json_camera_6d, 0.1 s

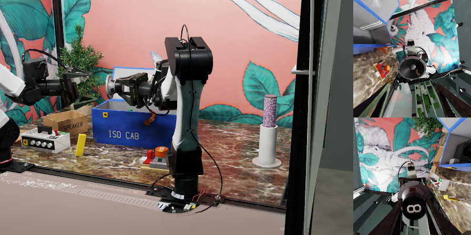R -180 -99 1377, -86 -17 49, 7 90 43, 42. L -278 -100 1392, 99 -2 -13, -8 -85 -52, 91. Camera 518, 0 -96 -27
{"right": {"position": [-0.180, -0.099, 1.377], "rotation": [0.512, -0.407, 0.757, 0.074, 0.898, 0.433], "gripper": 0.042}, "left": {"position": [-0.278, -0.100, 1.392], "rotation": [0.098, -0.527, 0.844, -0.085, -0.850, -0.520], "gripper": 0.091}}

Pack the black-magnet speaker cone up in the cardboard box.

{"right": {"position": [-0.180, -0.099, 1.378], "rotation": [0.512, -0.406, 0.757, 0.075, 0.899, 0.431], "gripper": 0.000}, "left": {"position": [-0.274, -0.100, 1.392], "rotation": [0.093, -0.527, 0.845, -0.083, -0.850, -0.521], "gripper": 0.093}}
